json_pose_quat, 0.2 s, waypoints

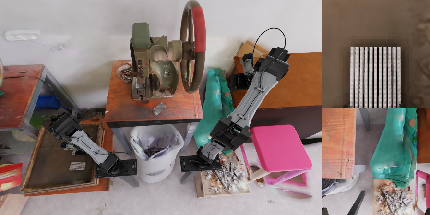R 268 -382 314, 47 0 -88, -1 -100 -1, 92. L 140 468 -116, -1 44 -90, 100 -3 -2, 46. Camera -175 2 919, 50 -3 -87, -6 -100 0
{"right": {"position": [0.268, -0.382, 0.314], "rotation": [0.002, -0.970, 0.008, -0.245], "gripper": 0.092}, "left": {"position": [0.140, 0.468, -0.116], "rotation": [0.163, -0.703, -0.675, -0.153], "gripper": 0.046}}

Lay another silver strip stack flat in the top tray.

{"left": {"position": [0.144, 0.483, -0.116], "rotation": [0.180, -0.688, -0.681, -0.175], "gripper": 0.035}}
